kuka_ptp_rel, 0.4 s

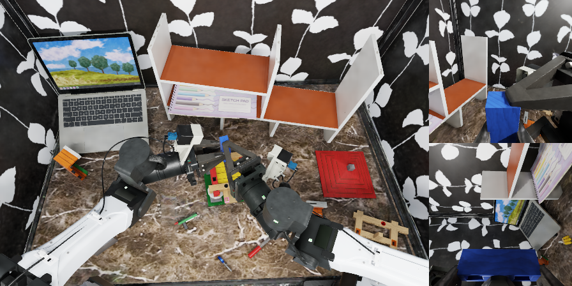R joints 59 71 46 22 31 90, 279 -2 306, 88 48 -7, -4 -7 -100, 73. L joints -28 81 44 41 49 -6, 292 9 304, 23 -97 6, -97 -22 6, 23. Camera 22 40 818, 49 -2 -87, -3 -100 1

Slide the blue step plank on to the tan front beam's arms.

R: PTP_REL {A1 0.00, A2 0.04, A3 0.00, A4 0.18, A5 0.00, A6 -0.30}
R: GRIP(59.5)
L: PTP_REL {A1 0.01, A2 -0.17, A3 0.22, A4 -1.23, A5 0.03, A6 0.67}
L: GRIP(38.2)
